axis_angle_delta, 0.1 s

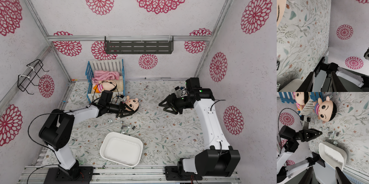R 273 -193 281, 25 71 -65, -19 -63 -76, 40. L 318 -12 151, -2 -93 -36, 4 -36 93, 29. Camera -129 -67 889, 64 1 -77, 0 -100 -2

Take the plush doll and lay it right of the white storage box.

right position: 0.0 0.0 0.0; rotation: -0.73 -0.46 -0.51 0.1; gripper: 3.9
left position: 0.9 1.6 -0.3; rotation: 0.28 0.06 0.96 15.6; gripper: 3.0
